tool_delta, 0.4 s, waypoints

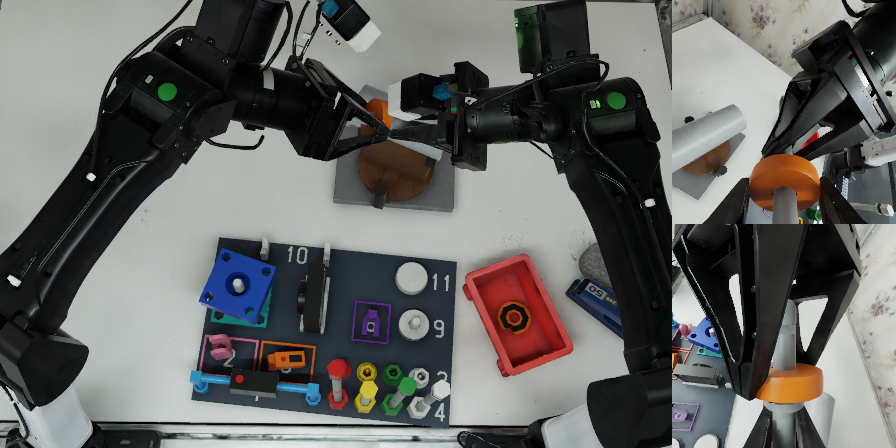R 75 681 364, -84 52 18, 4 -26 96, 14. L 40 662 359, 86 51 7, 35 -48 -80, 46. Camera 990, 1 94 34, 100 -1 0

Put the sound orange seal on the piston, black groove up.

R498501499498499500486 L505504473502501501454
